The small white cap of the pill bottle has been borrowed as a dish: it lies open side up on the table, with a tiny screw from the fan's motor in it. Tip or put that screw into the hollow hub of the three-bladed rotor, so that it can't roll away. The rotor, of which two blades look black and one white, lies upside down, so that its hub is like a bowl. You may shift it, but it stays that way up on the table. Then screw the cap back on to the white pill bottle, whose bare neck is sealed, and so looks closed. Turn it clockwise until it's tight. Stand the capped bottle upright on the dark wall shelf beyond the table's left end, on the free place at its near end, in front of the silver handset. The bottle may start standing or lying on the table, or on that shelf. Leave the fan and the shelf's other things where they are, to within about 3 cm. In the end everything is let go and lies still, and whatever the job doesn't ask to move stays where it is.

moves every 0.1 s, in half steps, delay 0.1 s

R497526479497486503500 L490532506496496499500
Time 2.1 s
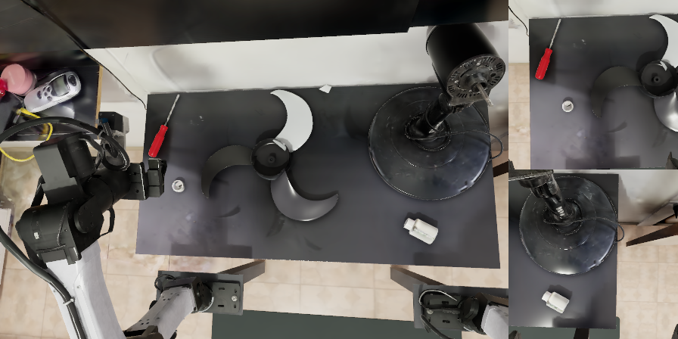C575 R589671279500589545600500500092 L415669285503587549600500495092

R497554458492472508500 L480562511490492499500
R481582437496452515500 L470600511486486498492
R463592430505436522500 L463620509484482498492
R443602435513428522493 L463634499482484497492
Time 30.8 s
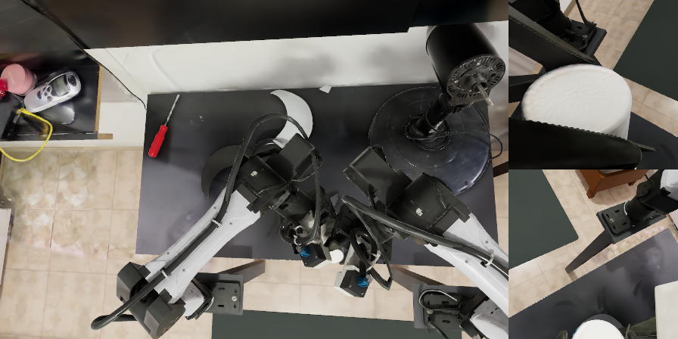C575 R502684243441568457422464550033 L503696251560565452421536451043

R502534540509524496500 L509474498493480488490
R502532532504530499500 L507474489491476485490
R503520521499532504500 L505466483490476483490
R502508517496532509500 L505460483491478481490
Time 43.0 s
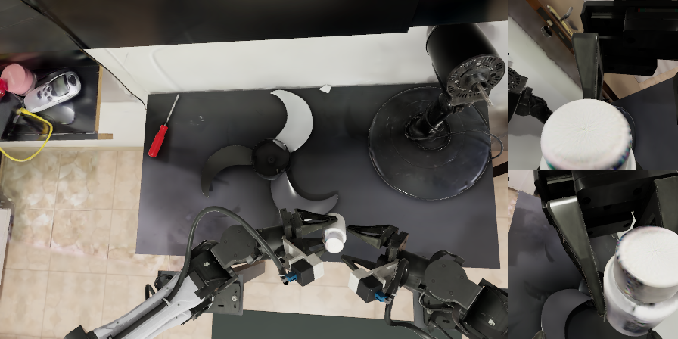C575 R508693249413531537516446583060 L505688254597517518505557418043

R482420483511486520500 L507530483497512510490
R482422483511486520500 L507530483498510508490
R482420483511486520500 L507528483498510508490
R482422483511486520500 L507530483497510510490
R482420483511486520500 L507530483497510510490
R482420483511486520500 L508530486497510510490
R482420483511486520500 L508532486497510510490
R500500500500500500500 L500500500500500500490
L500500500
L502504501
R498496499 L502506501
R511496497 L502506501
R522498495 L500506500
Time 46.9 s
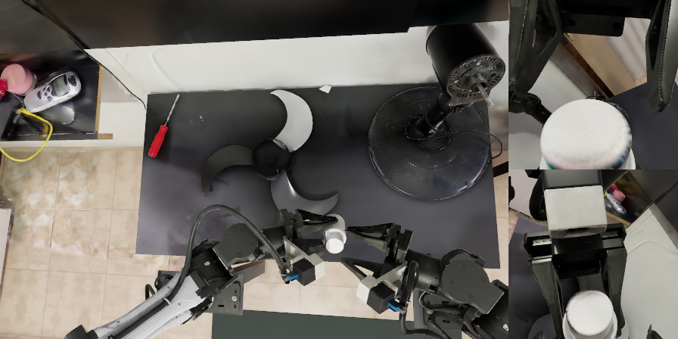C575 R507679248408521532515442580060 L505691254596522516501555417043

R469506508497500497495 L504472499505508495490
R473510509497502497495 L503474497503506495490
R479508509 L502478499503506495490
R488504507498502499495 L502478499503504495490
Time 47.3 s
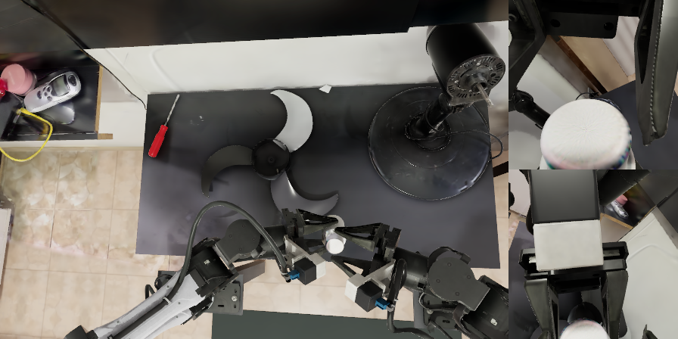C575 R503678249407521531514443581054 L505691253596524514498555416043

R492502506500502500495 L502478499503504495490
R495504505 L502482499503504497490
R497504503 L500488500
R498504501 L500494500
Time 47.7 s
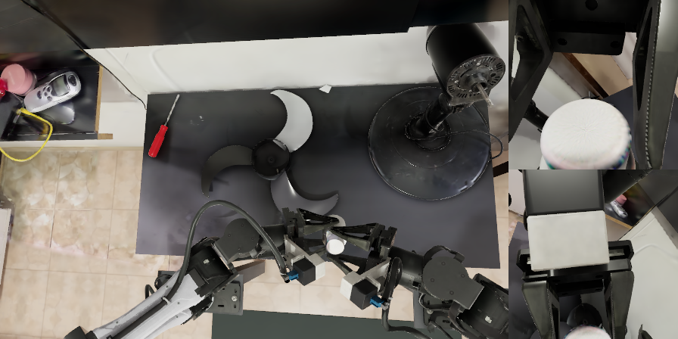C575 R501678249408521532515443581049 L505689253597522513498556417043

R498504501
R498506501
R499504502
hold
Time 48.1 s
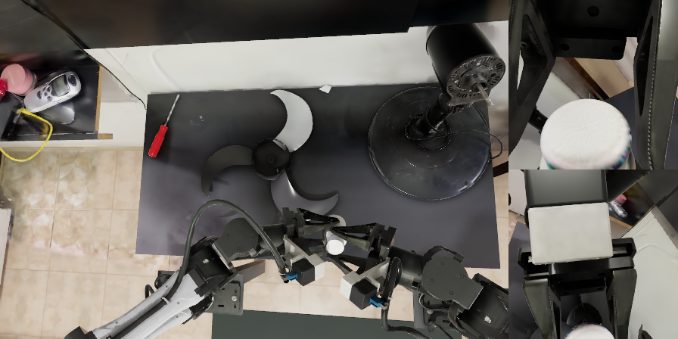C575 R501679249408521532515443581049 L505688253597522512497556417043

hold
hold
hold
hold
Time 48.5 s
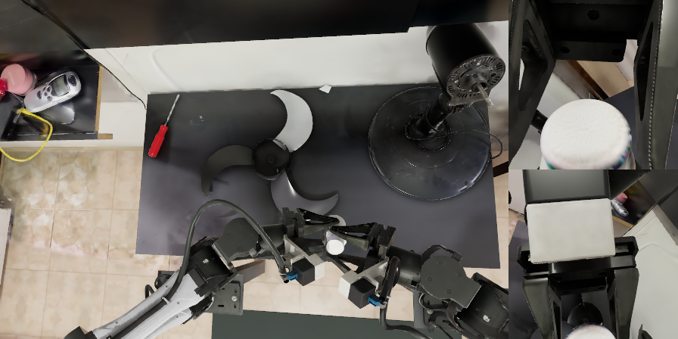C575 R501679250408522532514444581049 L505688253597522512497556417043

hold
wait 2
R502502501500500500495
R504504501500500500495
R504504501500500500495
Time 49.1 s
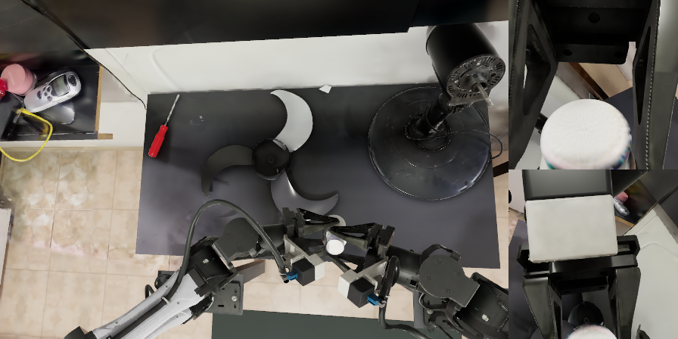C575 R501679250408522532514444581046 L505688253597522512497556417043

R502504501501500498495
R502506499499500498495
R502504499501500498495
R502504499500500500495
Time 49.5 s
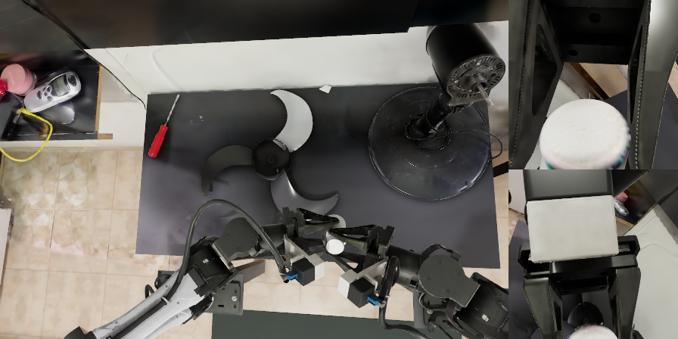C575 R501679250408522532514444581039 L505688253597522512498556417043

R502504501500500500495
R502504501501500498495
R502504499501500498495 L501504496
R502504499500500500495 L501504496
